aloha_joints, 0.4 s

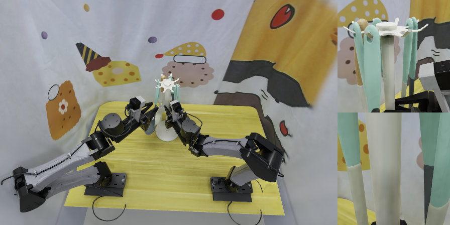R joints 58 86 38 50 29 -1, 293 13 254, 87 49 1, 49 -87 0, 19. L joints -52 45 39 6 -8 -1, 225 73 351, 73 -69 0, -69 -73 0, 30. Camera -165 0 926, 54 1 -84, 4 -100 1
[-0.903, 0.782, 0.683, 0.106, -0.136, -0.010, 0.33, 1.010, 1.493, 0.655, 0.868, 0.500, -0.016, 0.21]

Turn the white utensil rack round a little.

[-0.903, 0.782, 0.683, 0.106, -0.136, -0.010, 0.33, 1.081, 1.577, 0.722, 0.908, 0.849, -0.047, 0.07]
